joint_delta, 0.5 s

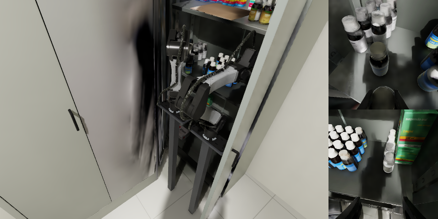R joints 0 42 40 -29 -9 -5, 276 -101 197, 84 15 -52, 17 -98 0, 56. L joints 40 80 38 11 14 8, 331 353 109, 78 35 -51, 41 -91 0, 29. Camera -564 -450 696, 48 58 -66, 77 -64 0

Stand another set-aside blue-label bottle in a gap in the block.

R500500500500500500501 L513387536409519491471
